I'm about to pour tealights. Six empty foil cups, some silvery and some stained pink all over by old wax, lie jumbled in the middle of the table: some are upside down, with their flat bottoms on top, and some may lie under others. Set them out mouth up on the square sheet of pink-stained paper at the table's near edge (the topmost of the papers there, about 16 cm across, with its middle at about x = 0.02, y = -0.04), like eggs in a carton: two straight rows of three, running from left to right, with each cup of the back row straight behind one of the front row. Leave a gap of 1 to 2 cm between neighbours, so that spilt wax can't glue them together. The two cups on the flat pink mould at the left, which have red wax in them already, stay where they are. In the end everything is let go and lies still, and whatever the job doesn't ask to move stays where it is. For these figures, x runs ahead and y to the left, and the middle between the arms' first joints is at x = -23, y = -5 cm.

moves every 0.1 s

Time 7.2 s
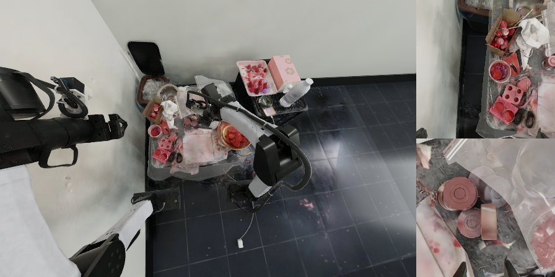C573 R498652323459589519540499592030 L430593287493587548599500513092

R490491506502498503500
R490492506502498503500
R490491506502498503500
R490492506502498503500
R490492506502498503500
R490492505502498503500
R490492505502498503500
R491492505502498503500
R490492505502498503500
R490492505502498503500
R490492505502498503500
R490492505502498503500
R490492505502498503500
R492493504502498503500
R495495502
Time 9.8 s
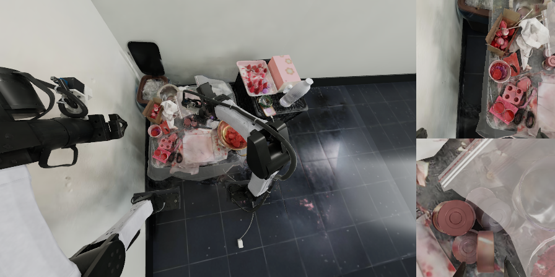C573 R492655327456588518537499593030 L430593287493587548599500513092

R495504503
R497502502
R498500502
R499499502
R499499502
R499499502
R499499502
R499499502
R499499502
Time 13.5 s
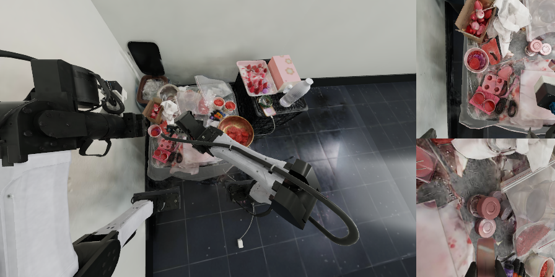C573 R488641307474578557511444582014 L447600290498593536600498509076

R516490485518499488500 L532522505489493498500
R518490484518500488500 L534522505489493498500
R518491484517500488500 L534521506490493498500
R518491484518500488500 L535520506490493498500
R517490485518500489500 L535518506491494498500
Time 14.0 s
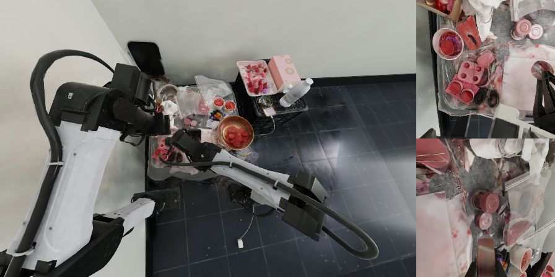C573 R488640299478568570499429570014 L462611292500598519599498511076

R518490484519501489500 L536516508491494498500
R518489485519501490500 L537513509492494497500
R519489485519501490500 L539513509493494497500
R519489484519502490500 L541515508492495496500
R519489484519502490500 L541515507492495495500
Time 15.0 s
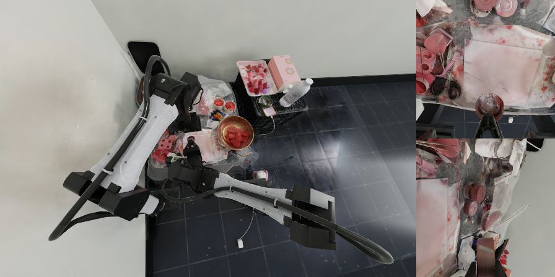C573 R489637287481546587484411544014 L486625295503600498598498517076

R514494501505503498500 L514512497495498497500
R513495501504503498500 L512514496495498498500
R514496501504503498500 L510514496495499498500
R513496501504503498500 L510513496495499498500
R513496500503503498500 L509512497495499498500
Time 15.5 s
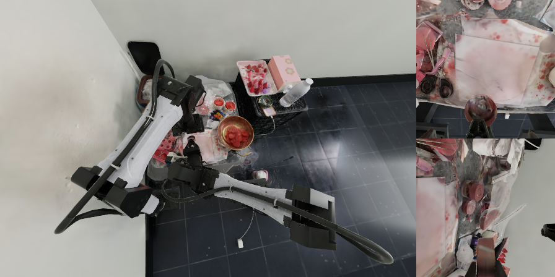C573 R489636287482545587484411543014 L489628294505600494598496519076

R513496500503502498500 L510512496495499499500
R513496500503502499500 L509511497496499499500
R513496500503502498500 L507509497497499499500
R513497500503502498500 L505507498
R513497500503502498500 L504506498
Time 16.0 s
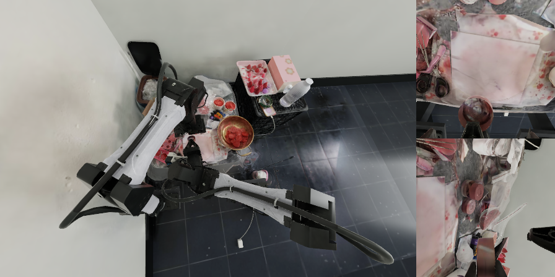C573 R489636287482545587484411543014 L490630294505600492598496519076

R513497500503502499500 L504505498
R512497500503502499500 L504505498
R513496500503503498500 L504505499
R512496500503502498500 L504505499
R512496501503502499500 L503504499
R512496501503502499500 L503504499
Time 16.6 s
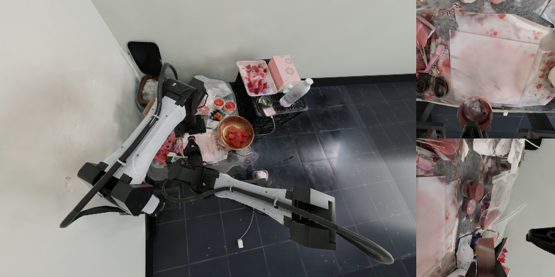C573 R489637287482545587484411543014 L491630294506599491598496519076

R512496500503503499500 L503504499
R513496500503503498500 L503504499
R512496500503503498500 L503504499
R512496500503503499500 L503504499
R512496501503503499500 L502503499
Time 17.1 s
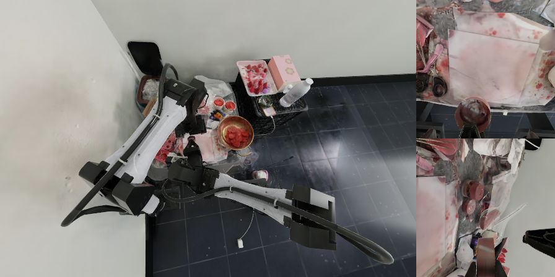C573 R489637287482545587484411543014 L491631294506599491598496520076

R512496501503503499500 L501502499
R512496501503503499500
R512496501503503499500
R512496501503503499500
R511496500503502499500
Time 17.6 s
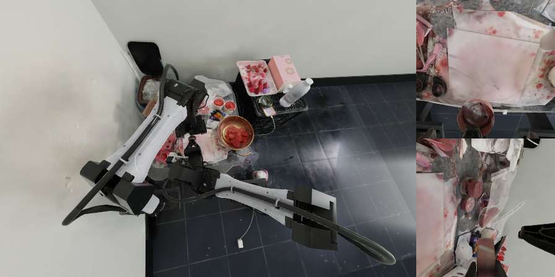C573 R491636287483544588484410542014 L491632293506599490598496520076

R508497500
R505499500
R503500500
R502500500
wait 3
L501504499
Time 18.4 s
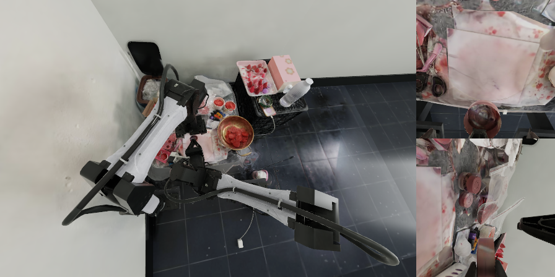C573 R492636287484543589484410541014 L491632293506599490598496520076

L501508498
L501509496
L500506496
L500503496
L501502496
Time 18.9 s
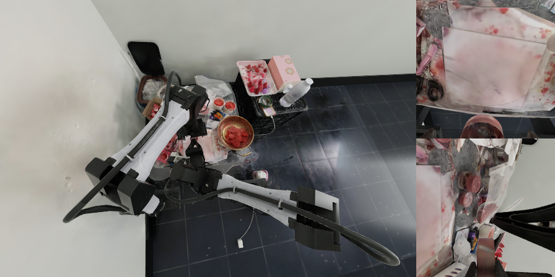C573 R492636287484543589484410540014 L492637292505599488598497520076

L501501496
L501497497
L500493498
L500491499503500498500
L500490499503500498500
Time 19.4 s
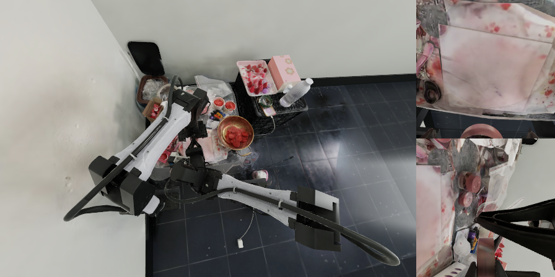C573 R492636287484543589484410540014 L492640291505599487598498520076

L500489500503500498500
L499489500503500498500
L499489500503500498500
L499489500503500498500
L499489500503500499500
L499489500503500499500
L499490500503500499500
L499490500503500499500
L499490500503500499500
L499491500503500499500
L499491500503500499500
L499492500
L499495500
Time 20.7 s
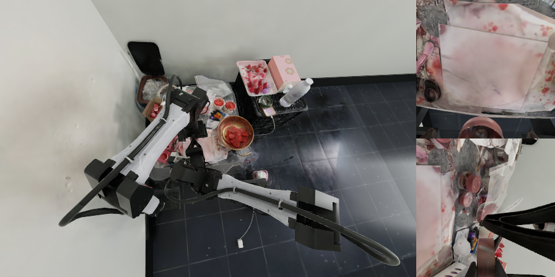C573 R492636287484543589484410540014 L492638291506599489598496520076

L499496500
L499496500
L499496500
L499496500
L499496500
L499497500
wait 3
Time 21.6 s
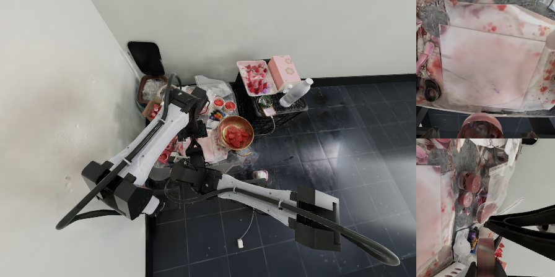C573 R492636287484543589484410540014 L492637291506599490598496520076

L499500500500500500460
L500500500500500500460
L500500500500500500478
L500500500500500500495
hold
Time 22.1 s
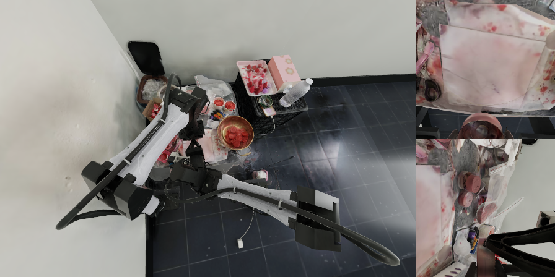C573 R492636287484543589484410540014 L492637291506599490598496520036

hold
R500500500500500500523 L500500500500500500506
R500500500500500500523
R500500500500500500513
hold
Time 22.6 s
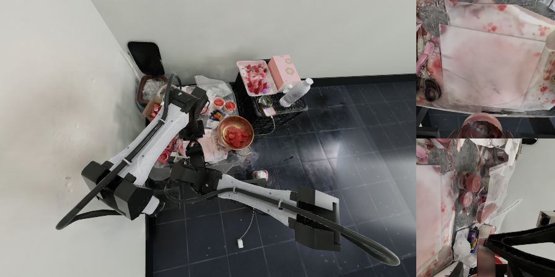C573 R492636287484543589484410540036 L492637291506599490598496520036

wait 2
R501496492500497500500
R502492483500495500500
R511489481494494503524
R519488483489496506524
R525490491483500511511
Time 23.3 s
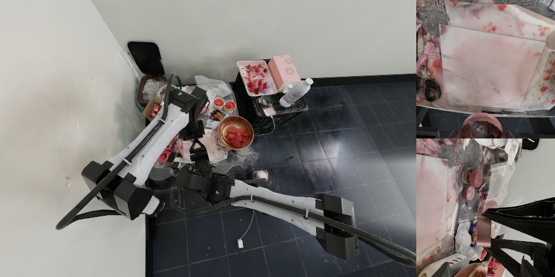C573 R498631281479547586482412544060 L492637291506599490598496520036

R526493496479503514500
R526496501478507516500
R522494501477509518500
R518490501478510519500
R515487501479512520500
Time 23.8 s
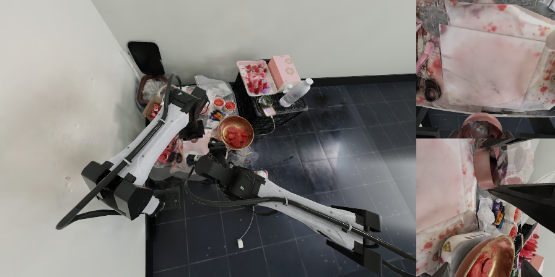C573 R512630282483564575498424565060 L492637291506599490598496520036

R514487501481513520500
R514488502482514520500
R514488502482515520500
R513487502483515520500
R512487501484516520500
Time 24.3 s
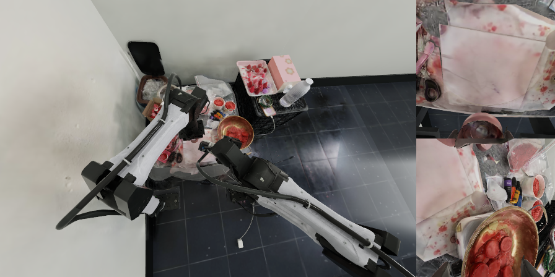C573 R525627284486577562529444577060 L492637291506599490598496520036

R511487501485516519500
R511487502486517519500 L498505511
R511486503487517519500 L496510523
R511487502488517519500 L500519520507504501500
R510487502489518519500 L503529515513509503500
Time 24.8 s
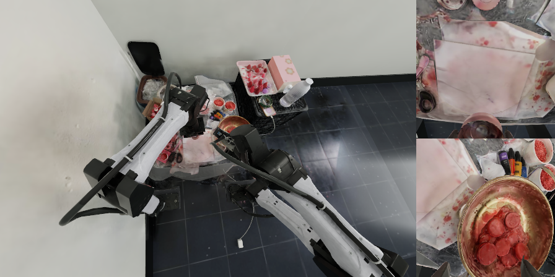C573 R535625286487584552558464573060 L493640296509600496598492519036

R510487502489518520500 L502534495515512506500
R510486503490518520500 L502528484517513508500
R509486503491518520500 L503522483519513508500
R507487503492516518500 L500520486518511508500
R503488502494512515500 L496518491513508509500
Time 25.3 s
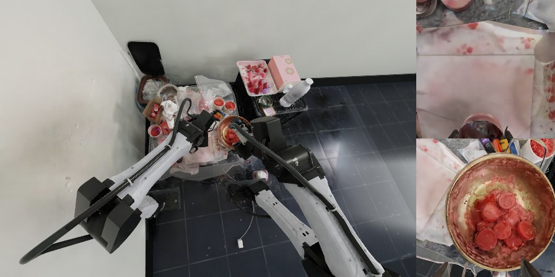C573 R542624286485587546579482559060 L497650291507598518600493503036

R501489503496509513500 L493517496510506508500
R500490503496508511500 L494516501508505506500
R500490503497507509500 L494515501506504506500
R499490503498505508500 L495513501505504505500
R500491503498505507500 L496511502504503504500
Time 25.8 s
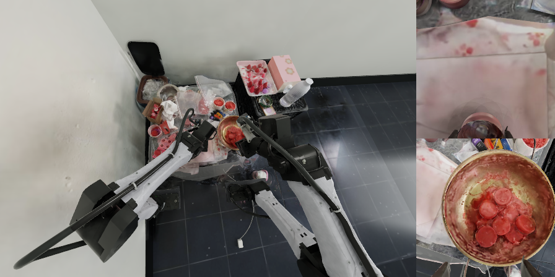C573 R545622287482588545587492550060 L497657290503596528600498497036

R500491503498504507500 L496510501504503504500
R500491503498504507500 L497509501504503504500
R499491503498504507500 L497510501504503504500
R498491503499503506500 L497507501503503503500
R497491503499502505500 L497505501502502503500
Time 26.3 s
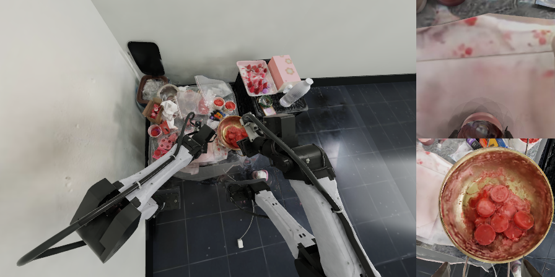C573 R547622287482588544589496545060 L496660290503595531600499495036

R496492503499501504500 L498502501502502503500
R496492503499501504500 L498501502502502503500
R496493503499500504500 L498501502502502503500
R496493503499500504500 L498501502501502502500
R496493503499500504500 L498501502
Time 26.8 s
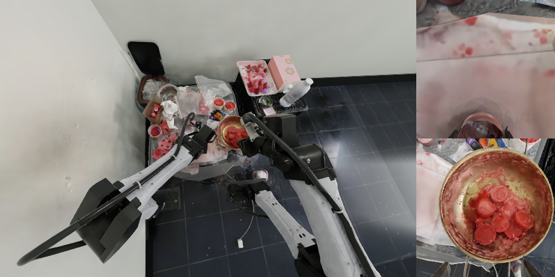C573 R547622287482588544589496545060 L496660290502595531600500494036

R496493503499500504500 L498501502
R496493503499500504500 L498501502
R496493503500500503500 L498501502
R497493503500500503500 L498501502
R497493503499500503500 L499502501
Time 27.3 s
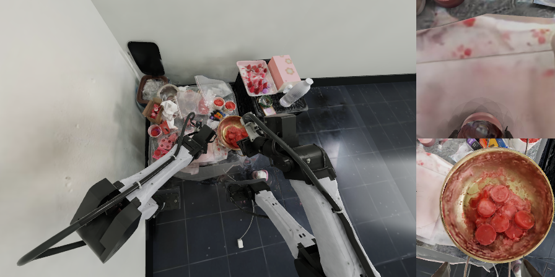C573 R547622287481588544589497545060 L496660290502595531600500493036

R497493503499500503500 L499502501
R497493504500500503500 L499502500
R496493504500500503500 L499502500
R497493503500500503500
R497493504500500503500
R497493504500500503500
R497493503500500503500
R497493504500500503500
R497493504500500503500
R497493504500500503500
R497493504500500503500
R497493504500500503500
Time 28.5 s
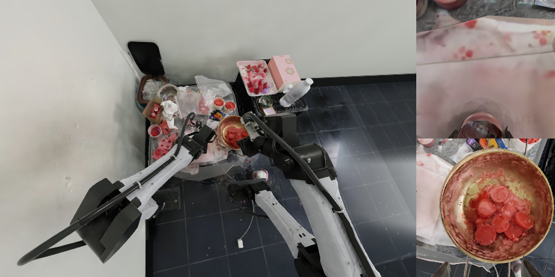C573 R547621287481588545590497544060 L496660290501595532600501493036

R497494502499500503500
R497497501
R498498500
hold
hold
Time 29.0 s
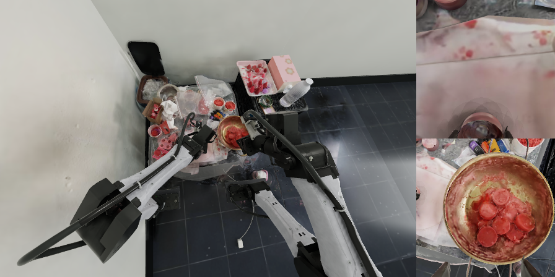C573 R546620288479587544589499545060 L496660290501595532600501493036

hold
hold
hold
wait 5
L499503501
L499505501
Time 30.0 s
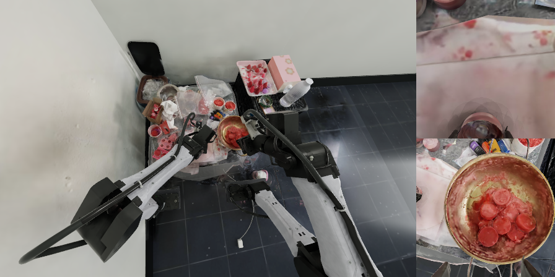C573 R546620288479587544590499544060 L496661290501595532600501493036

L499508501
L498508501
L498508501
L498505501
L499503500
